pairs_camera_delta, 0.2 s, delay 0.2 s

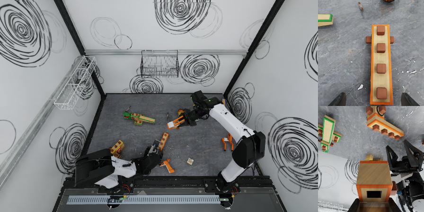R 118 104 781, -71 50 50, 30 86 -42, 31. L -10 280 856, 34 -32 88, 91 34 -23, 64. Camera 886, 1 -64 -77

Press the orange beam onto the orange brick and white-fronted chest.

R: position x=+0 y=+0 z=+0 rotation rx=+0.0 ry=+0.0 rz=+0.0 grip=-12 | L: position x=+23 y=-17 z=+18 rotation rx=+1.0 ry=+2.7 rz=-0.5 grip=+1
